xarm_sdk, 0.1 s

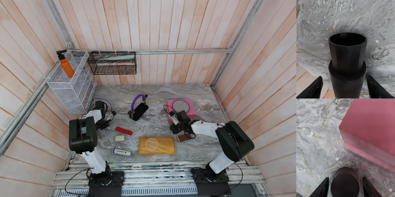R 317 -138 24, 43 25 -87, 49 -87 0, 54. L 360 407 27, 23 29 -93, -74 -57 -36, 72. Camera -115 59 895, 63 -1 -78, -3 -100 -1
right.set_servo_cartesian([316.8, -138.5, 23.5, -179.9, -29.9, 29.6])
right.set_gripper_position(497)
left.set_servo_cartesian([359.8, 406.7, 26.5, -158.9, 4.6, -50.6])
left.set_gripper_position(660)

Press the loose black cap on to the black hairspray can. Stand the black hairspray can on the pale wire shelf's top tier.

right.set_gripper_position(127)
left.set_servo_cartesian([355.8, 401.9, 16.5, -161.0, 3.8, -49.7])
left.set_gripper_position(288)
